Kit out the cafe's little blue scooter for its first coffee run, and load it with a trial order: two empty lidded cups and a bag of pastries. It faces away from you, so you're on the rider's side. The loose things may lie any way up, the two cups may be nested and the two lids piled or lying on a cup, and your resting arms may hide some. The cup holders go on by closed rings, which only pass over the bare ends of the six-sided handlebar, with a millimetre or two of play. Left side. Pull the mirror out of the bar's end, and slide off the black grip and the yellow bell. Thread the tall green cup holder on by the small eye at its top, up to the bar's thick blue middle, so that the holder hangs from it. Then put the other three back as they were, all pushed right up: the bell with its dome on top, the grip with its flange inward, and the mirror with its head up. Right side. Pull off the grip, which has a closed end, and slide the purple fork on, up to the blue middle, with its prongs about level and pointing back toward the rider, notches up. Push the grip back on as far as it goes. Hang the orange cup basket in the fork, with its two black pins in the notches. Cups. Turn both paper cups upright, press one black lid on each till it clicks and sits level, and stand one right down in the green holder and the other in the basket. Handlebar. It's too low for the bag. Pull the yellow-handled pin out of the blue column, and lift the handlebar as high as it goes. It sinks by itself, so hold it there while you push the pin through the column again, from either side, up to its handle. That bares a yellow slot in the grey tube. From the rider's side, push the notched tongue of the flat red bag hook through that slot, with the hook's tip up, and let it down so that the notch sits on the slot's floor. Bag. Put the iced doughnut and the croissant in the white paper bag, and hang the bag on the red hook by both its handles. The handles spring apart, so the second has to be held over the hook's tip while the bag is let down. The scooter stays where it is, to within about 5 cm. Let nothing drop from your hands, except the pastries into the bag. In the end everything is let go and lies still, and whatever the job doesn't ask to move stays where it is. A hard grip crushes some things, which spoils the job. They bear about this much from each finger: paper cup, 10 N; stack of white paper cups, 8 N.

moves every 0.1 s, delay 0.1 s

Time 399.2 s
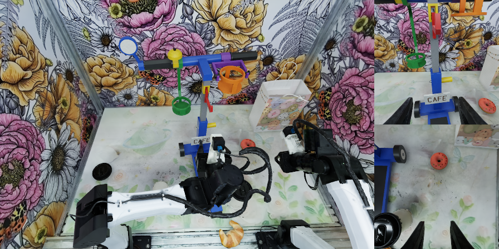C551 R591664339490581557599500517034 L521642340494508599600503506063

L479533483492503502500
L479533483491503502506
L477536483490503502506
L474540479489503502500
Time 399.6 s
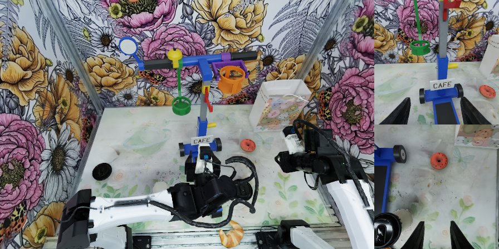C551 R591664339490581557599500517034 L514649334498516599600501502069

L478533483491502502500
L477534484491501502505
L475536484490501502505
L471540481488502503500
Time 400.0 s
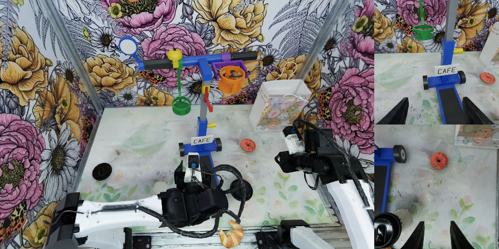C551 R591664339490581557599500517034 L507658329501525597600499499073

L476531485491501503500
L476531485491500503505
L474533485490499504505
L469538482489499504500
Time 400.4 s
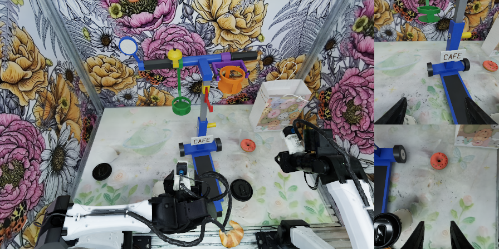C551 R591664339490581557599500517034 L499666324504535594600497497078

L474530486491499504500
L472530487491498504500
L471532487490498505500
L468535485490498506500
